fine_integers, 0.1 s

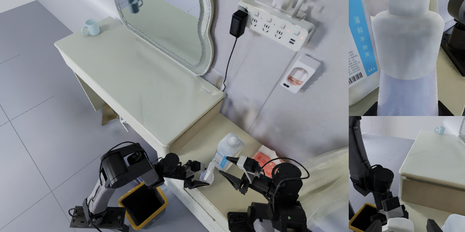R 138 -169 257, 53 83 -19, 85 -52 10, 51. L 161 -127 59, -7 -98 -21, -100 6 3, 56. Camera -117 -2 932, 56 2 -83, 3 -100 0
13846,-16855,25692,-17617,-10834,-15379,5090,16056,-12678,5902,13251,-13750,10320,5561

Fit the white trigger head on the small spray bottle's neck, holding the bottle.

11823,-18620,19495,-20450,-11686,-12664,5392,15181,-12686,5079,12913,-14018,10242,3991
